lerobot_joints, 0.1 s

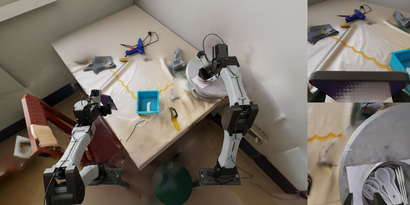R joints 3 122 126 -64 -13 -25, 517 -248 223, 47 24 -85, 50 -86 3, 27. L joints 7 65 32 9 18 8, 365 300 197, 90 -21 -38, -23 -97 0, 85. Camera -100 7 960, 50 2 -86, 0 -100 -3
{"right_j1.pos": 2.9, "right_j2.pos": 122.3, "right_j3.pos": 125.9, "right_j4.pos": -64.1, "right_j5.pos": -12.7, "right_j6.pos": -24.8, "right_grip.pos": 29, "left_j1.pos": 6.9, "left_j2.pos": 65.0, "left_j3.pos": 32.3, "left_j4.pos": 9.2, "left_j5.pos": 18.5, "left_j6.pos": 7.7, "left_grip.pos": 92}

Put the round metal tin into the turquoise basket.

{"right_j1.pos": 2.9, "right_j2.pos": 122.3, "right_j3.pos": 125.9, "right_j4.pos": -64.1, "right_j5.pos": -12.7, "right_j6.pos": -24.8, "right_grip.pos": 28, "left_j1.pos": 7.4, "left_j2.pos": 62.5, "left_j3.pos": 32.2, "left_j4.pos": 10.3, "left_j5.pos": 21.2, "left_j6.pos": 8.9, "left_grip.pos": 76}
